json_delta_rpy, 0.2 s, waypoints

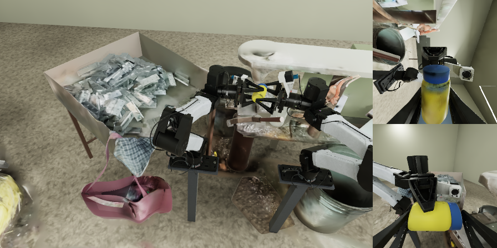R 165 -5 281, 24 97 -2, 97 -24 -2, 95. L 154 4 285, 1 -100 0, 2 0 100, 47. Camera -635 168 909, 68 10 -72, 15 -99 0

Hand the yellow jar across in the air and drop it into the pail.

{"right": {"position": {"x": 4.0, "y": -1.0, "z": 7.1}, "rotation": {"roll": 0.7, "pitch": -1.5, "yaw": -1.6}}, "left": {"position": {"x": 5.8, "y": -0.3, "z": -1.1}, "rotation": {"roll": 0.1, "pitch": 0.4, "yaw": 1.5}, "grip": 0.01}}
